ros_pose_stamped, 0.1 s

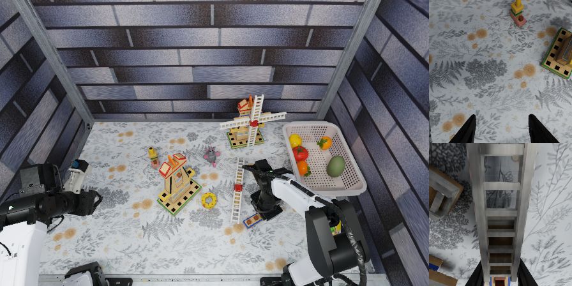R 236 -234 36, 1 1 -100, -87 -50 -1, 31. L 218 322 206, 56 -10 -82, -18 -98 0, 57. Camera -120 -59 874, 64 0 -77, 0 -100 0
right_pose: {position: {x: 0.2361, y: -0.2337, z: 0.0358}, orientation: {x: -0.865, y: 0.502, z: 0.001, w: 0.007}}
right_gripper: {position: 0.0312}
left_pose: {position: {x: 0.2177, y: 0.3225, z: 0.2059}, orientation: {x: 0.950, y: -0.087, z: 0.297, w: 0.028}}
left_gripper: {position: 0.0571}

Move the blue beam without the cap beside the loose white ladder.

right_pose: {position: {x: 0.2314, y: -0.2347, z: 0.0324}, orientation: {x: -0.866, y: 0.500, z: 0.004, w: 0.001}}
right_gripper: {position: 0.0000}
left_pose: {position: {x: 0.2179, y: 0.3225, z: 0.2062}, orientation: {x: 0.950, y: -0.087, z: 0.297, w: 0.028}}
left_gripper: {position: 0.0570}
